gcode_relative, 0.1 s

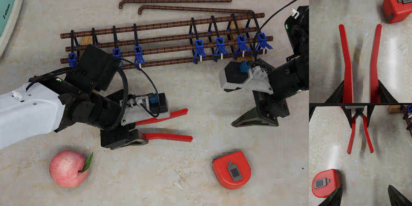R 316 -158 107, -5 68 -74, 100 8 0, 76. L 289 28 51, 7 -58 -81, -100 -10 -1, 48. Camera 4 -2 710, 47 0 -88, -1 -100 -1

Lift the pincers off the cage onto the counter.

T1 G91 G1 X0.0 Y0.0 Z0.0 A0.0 B0.0 C0.0 S75.6
T2 G91 G1 X0.0 Y0.0 Z0.0 A0.0 B0.0 C0.0 S44.5
